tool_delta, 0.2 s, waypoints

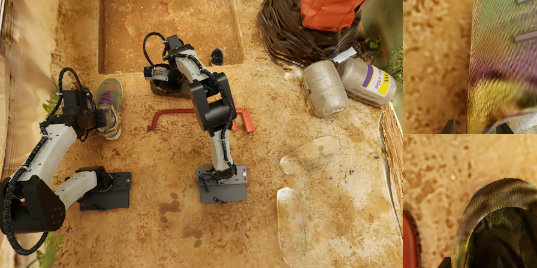R -121 797 401, -44 89 -7, 2 9 100, 40. L -389 791 263, -14 92 37, 98 6 21, 35. Camera 853, 3 97 25, 100 -3 0

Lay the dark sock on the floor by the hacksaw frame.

R504499494500501500501 L500498498501502499501
